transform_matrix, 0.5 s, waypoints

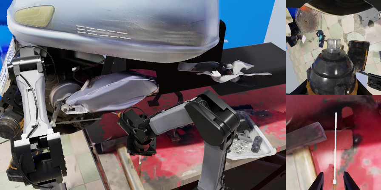R 279 -21 50, 54 4 -84, -5 -100 -8, 35. L 189 362 299, 25 52 -82, -10 -82 -56, 66. Camera -580 11 884, 83 -4 -56, -5 -100 0
right matrix: 0.837 -0.051 0.544 0.279 -0.086 -0.995 0.039 -0.021 0.540 -0.080 -0.838 0.050; gripper: 0.035
left matrix: 0.962 -0.103 0.252 0.189 -0.224 -0.825 0.519 0.362 0.155 -0.556 -0.817 0.299; gripper: 0.066

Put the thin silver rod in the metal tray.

right matrix: 0.836 -0.054 0.546 0.279 -0.089 -0.995 0.038 -0.021 0.542 -0.081 -0.837 0.050; gripper: 0.034
left matrix: 0.965 -0.135 0.227 0.192 -0.234 -0.834 0.499 0.361 0.122 -0.535 -0.836 0.292; gripper: 0.025
